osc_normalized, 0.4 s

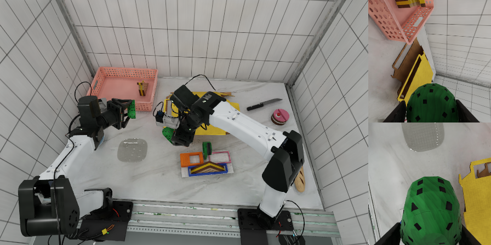R 243 39 188, 8 38 -92, 98 -18 1, 63. L 355 242 207, 79 -49 -38, 34 -16 93, 63. Camera -145 0 856, 56 3 -83, 5 -100 1

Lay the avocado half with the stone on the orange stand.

[-0.097, -0.161, -0.262, -0.591, 0.046, 0.312, 0.52, 0.004, 0.448, -0.243, 0.647, 0.153, 0.237, 0.51]
